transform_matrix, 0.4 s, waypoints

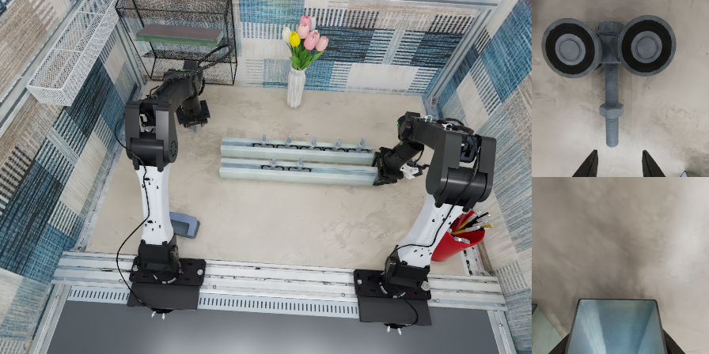R 340 -302 26, 0 26 -97, -100 0 1, 55. L 482 305 59, 18 8 -98, 36 -93 -1, 32. Camera -191 41 877, 51 1 -86, 6 -100 2
right matrix: -0.004 -1.000 -0.004 0.340 -0.966 0.003 0.259 -0.302 -0.259 0.005 -0.966 0.026; gripper: 0.055
left matrix: 0.914 0.364 0.180 0.482 0.356 -0.931 0.077 0.305 0.196 -0.006 -0.981 0.059; gripper: 0.032

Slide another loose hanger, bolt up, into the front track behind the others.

right matrix: -0.005 -1.000 -0.013 0.338 -0.968 0.001 0.251 -0.303 -0.251 0.014 -0.968 0.021; gripper: 0.045
left matrix: 0.917 0.358 0.176 0.486 0.352 -0.934 0.069 0.311 0.189 -0.002 -0.982 0.023; gripper: 0.030
